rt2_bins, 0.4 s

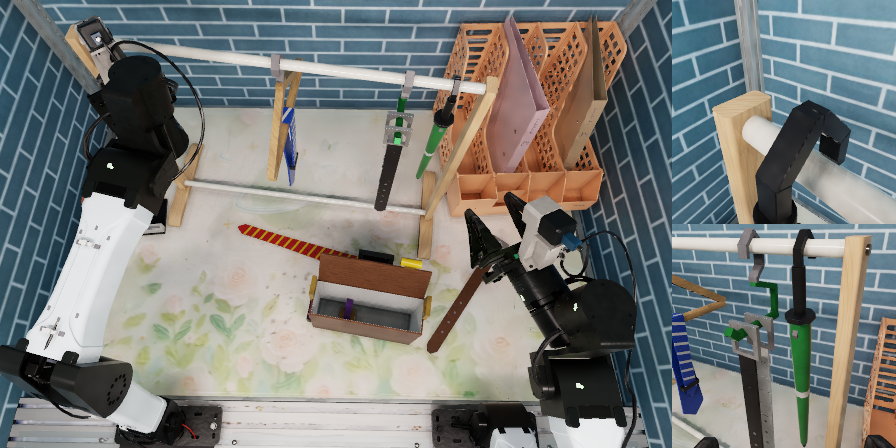R 300 -231 390, 91 41 0, 41 -91 -1, 61. L 501 319 436, 79 61 -13, 61 -79 -2, 13. Camera 53 -17 922, 38 0 -92, 1 -100 0

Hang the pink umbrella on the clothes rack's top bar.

0 128 128 128 128 128 128 82 129 128 112 127 127 130 255
